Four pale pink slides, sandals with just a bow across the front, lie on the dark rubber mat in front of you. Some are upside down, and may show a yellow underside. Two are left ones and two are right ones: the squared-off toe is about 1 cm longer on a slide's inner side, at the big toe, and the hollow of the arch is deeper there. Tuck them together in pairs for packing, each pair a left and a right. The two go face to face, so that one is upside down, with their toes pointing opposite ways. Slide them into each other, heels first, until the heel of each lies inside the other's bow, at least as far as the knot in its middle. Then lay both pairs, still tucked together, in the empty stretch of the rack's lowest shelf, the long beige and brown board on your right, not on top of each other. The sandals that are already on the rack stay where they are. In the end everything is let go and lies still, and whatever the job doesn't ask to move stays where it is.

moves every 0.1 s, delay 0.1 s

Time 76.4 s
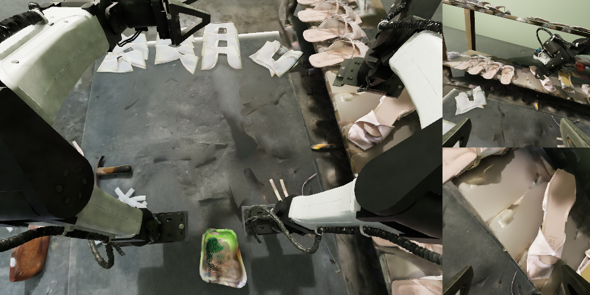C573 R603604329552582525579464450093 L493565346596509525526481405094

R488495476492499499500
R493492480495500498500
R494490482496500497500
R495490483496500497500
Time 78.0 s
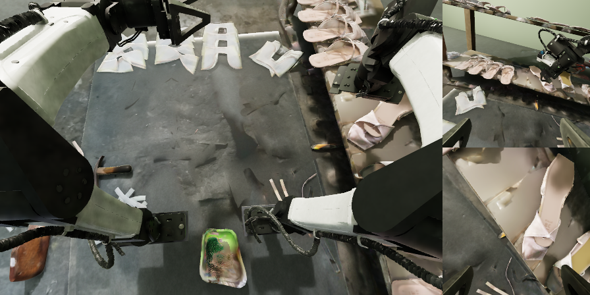C573 R600602322553583519579460453093 L493565346596509525526481405094

hold
hold
hold
hold
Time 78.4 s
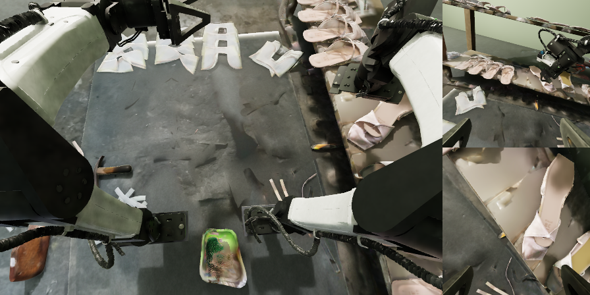C573 R600602322553583519579460453093 L493565346596509525526481405094

hold
hold
hold
hold
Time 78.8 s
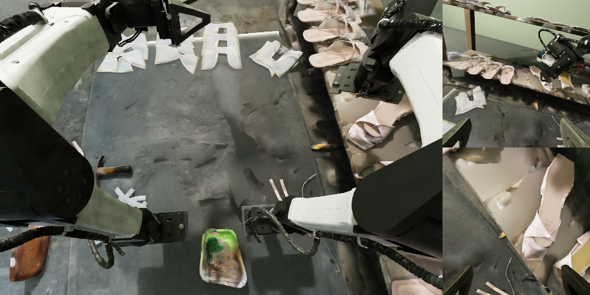C573 R600602322553583519579460453093 L493565346596509525526481405094

done
